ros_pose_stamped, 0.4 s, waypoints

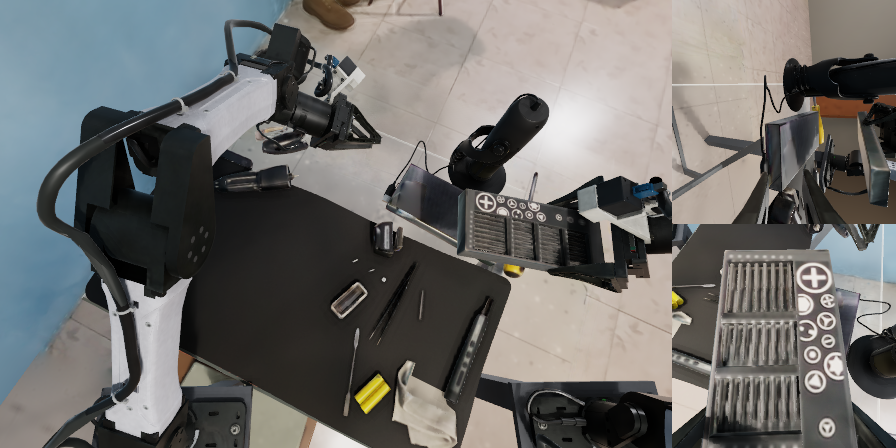R 248 -224 139, 12 72 -68, 98 -20 -4, 89. L 444 16 72, -12 -90 -43, -26 -39 88, 22. Camera 118 85 587, 32 -2 -95, -1 -100 2
right_pose: {position: {x: 0.2477, y: -0.2241, z: 0.1395}, orientation: {x: -0.713, y: -0.575, z: -0.298, w: 0.268}}
right_gripper: {position: 0.0894}
left_pose: {position: {x: 0.4437, y: 0.0159, z: 0.0715}, orientation: {x: 0.832, y: -0.145, z: 0.021, w: 0.535}}
left_gripper: {position: 0.0224}

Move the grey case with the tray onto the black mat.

right_pose: {position: {x: 0.2444, y: -0.2309, z: 0.1500}, orientation: {x: -0.704, y: -0.567, z: -0.335, w: 0.267}}
right_gripper: {position: 0.0487}
left_pose: {position: {x: 0.4242, y: -0.0061, z: 0.0468}, orientation: {x: 0.823, y: -0.132, z: -0.010, w: 0.552}}
left_gripper: {position: 0.0221}
